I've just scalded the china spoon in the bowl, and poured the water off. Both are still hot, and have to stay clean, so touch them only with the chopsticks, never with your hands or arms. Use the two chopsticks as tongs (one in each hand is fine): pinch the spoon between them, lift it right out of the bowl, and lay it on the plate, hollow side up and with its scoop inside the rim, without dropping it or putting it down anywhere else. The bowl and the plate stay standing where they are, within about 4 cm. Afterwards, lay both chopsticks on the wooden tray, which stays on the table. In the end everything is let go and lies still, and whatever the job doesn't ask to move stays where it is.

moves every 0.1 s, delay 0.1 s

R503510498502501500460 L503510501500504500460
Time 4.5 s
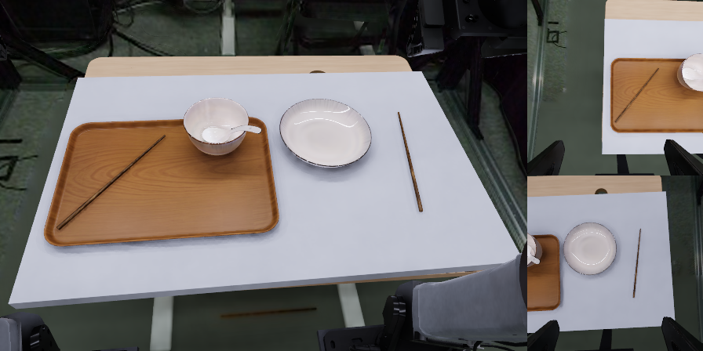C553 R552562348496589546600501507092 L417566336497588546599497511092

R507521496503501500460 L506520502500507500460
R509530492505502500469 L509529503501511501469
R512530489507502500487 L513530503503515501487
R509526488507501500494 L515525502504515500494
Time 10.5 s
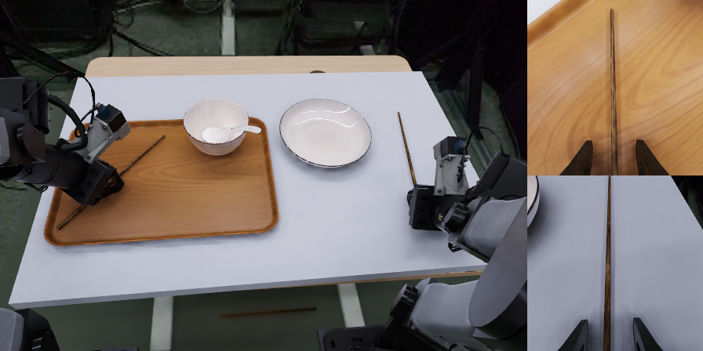C553 R571633342504569573600500495041 L436637345529586543583500444041

R498506496497501501500 L498505496
R499506496 L498505496
R499506496 L498505496
R499506496 L498505496
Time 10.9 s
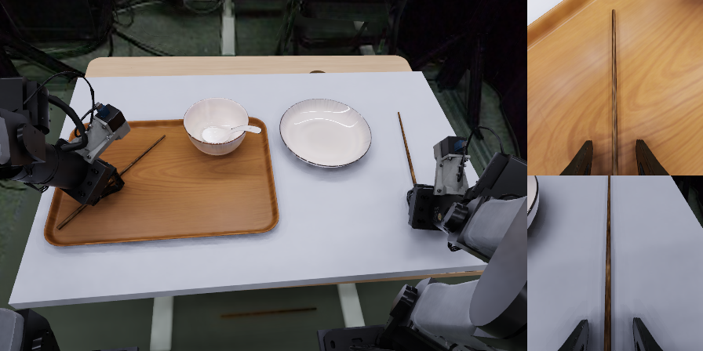C553 R571633342504569573600501494041 L436637345529585543584500445041

R499506496 L498505496
R499506496 L498505496
R499506496 L498505496
R499506496 L498505496
R499506496497500500460 L498505496498499501460
R499505496497500500460 L498505496498499501460
R501506495497501500485 L498505495497500501484
R502505496497502499500 L498504495497500501500
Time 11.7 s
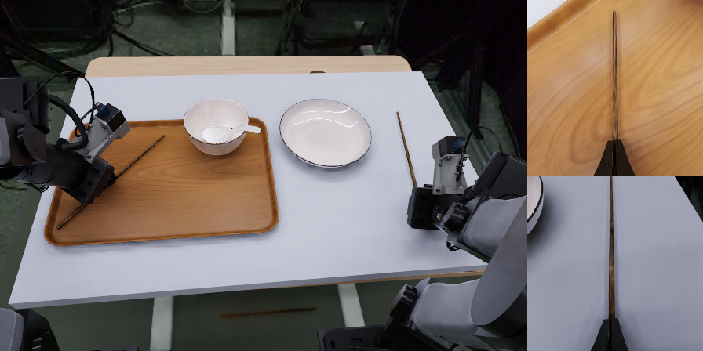C553 R571633342502568573600501496005 L436637345528585544584500445004

R502505496498502499500 L498504495497500501500
R502504496498502499500 L498504495
R502506495497502499497 L498504495
R502506495497502499497 L498504495
R502506495497502499497 L498504495
R502506495497502499497 L498503496
R502506495497502499497 L498503496
R502505495497502499497 L498503496
R502505495497502499497 L498503497
R502505495497502499497 L498503497
R502505496497502499497 L498503497
R502505496497502499497 L498503497
R502505496497502499497 L498503497
R502505496498502499497 L498503497
R502505496498502499497 L498503497
R502506495497502499497 L498503497
R501494495499500499497 L497490494
R501482496502499499497 L495478492
R502461500507496499497 L492457492
R504441508513493498497 L488436500506500502497
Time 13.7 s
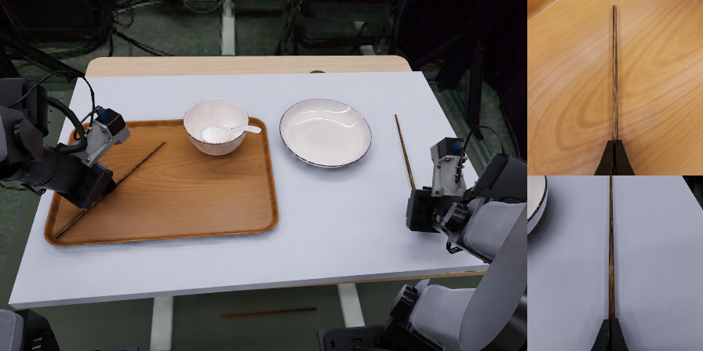C553 R569633339501571570600503495005 L437636339530589535583494445004

R504432514518488496497 L488420508512503503497
R505438520519488495497 L491431520517504503497
R500440519519483495497 L495429519518507502497
R495451513516479497497 L505444511514514500497
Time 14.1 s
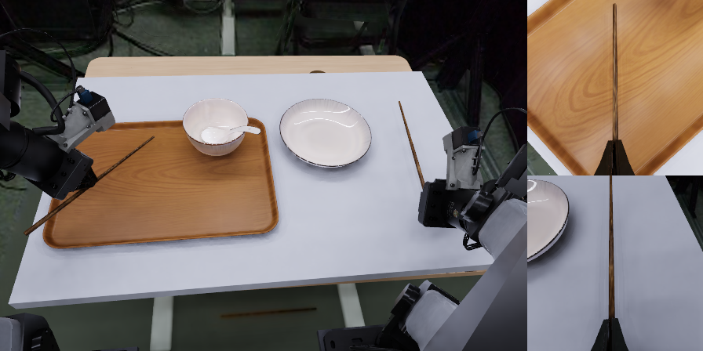C553 R569623338494568573600506502005 L435621333528592529583493444004

R494453513517475496497 L512449512515520499497
R492458513517472496497 L519459514517525498497
R490462511516471496497 L524467512515527497497
R491462511517471496497 L527471512515528496497
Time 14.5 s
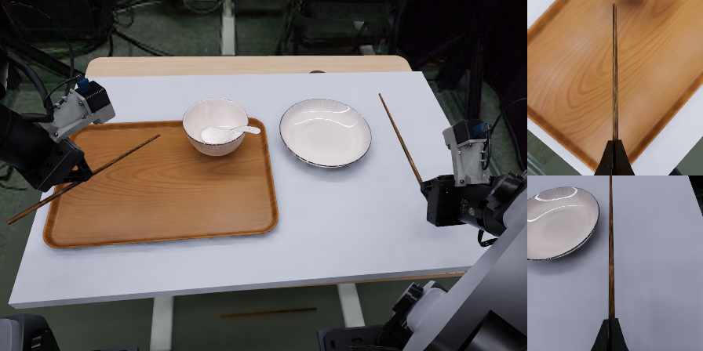C553 R565619337475566571597512523005 L437615331532591524571493430004

R493462512519471495497 L529473512514529495497
R495462512520472494497 L529474511513529495497
R496463512521472494497 L530474511513529495497
R497465512521473494497 L530474511514529494497
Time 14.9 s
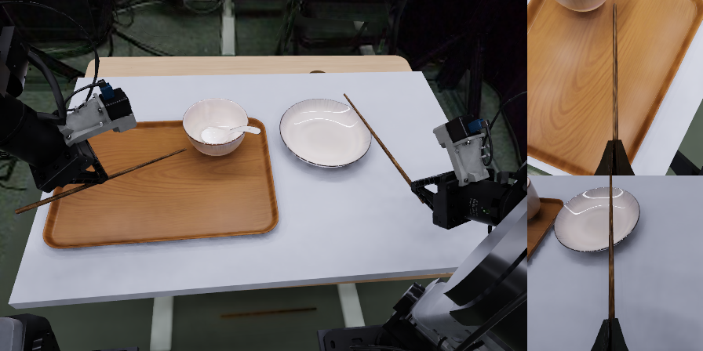C553 R560616336456563564588516545005 L443614328539591515552492415004

R499467512522474494497 L530475511514528494497
R496472511521475493497 L530477511513528494497
R494476510521475493497 L530479510513528493497
R488483508519475492497 L527493511512527493497
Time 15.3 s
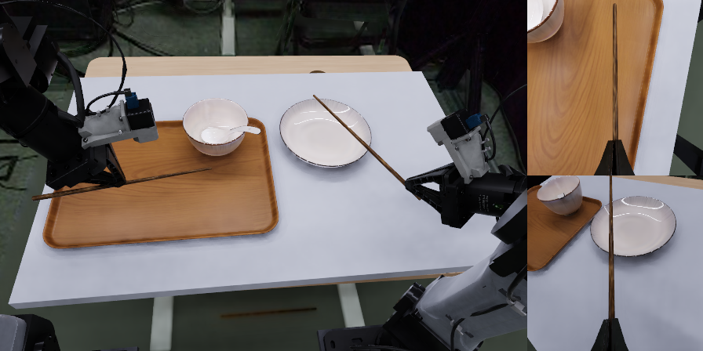C553 R556613334438559552573517567004 L450614326543590504527491404004

R481488507518475492497 L525506511512525492497
R477494505516477492497 L519518512511520493497
R476498502513480493497 L515525510510515493497
R480500501510485495497 L512522507507510493497
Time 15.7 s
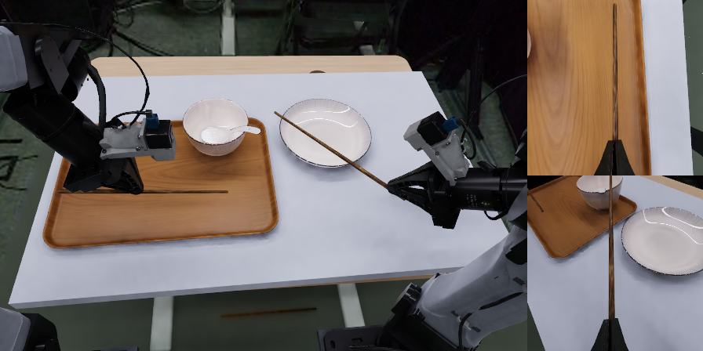C553 R546613332428558537550507586004 L454623326544589496503494400004

R476505498508485495497 L511520507507508493497
R471508497507484495497 L511520509508507493497
R476504498506487496497 L511513508507506493497
R475503497506487497497 L511507507506505493497
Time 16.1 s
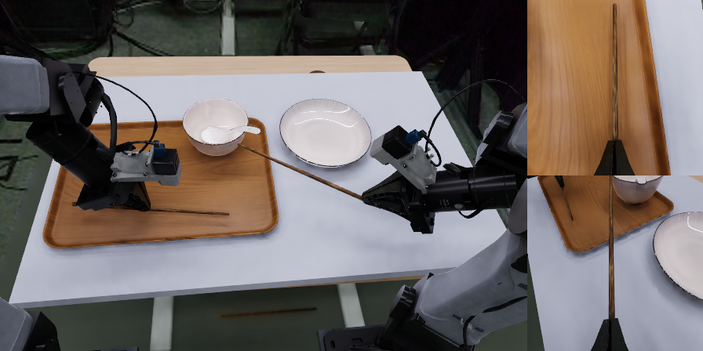C553 R537619328424561523533506594004 L454634325544589492497493400004

R474503499506487497497 L511502510507504493497
R476502499505489498497 L510499511507503493497
R479501500505492498497 L510495511507502494497
R482500502505493498497 L508494510506501495497
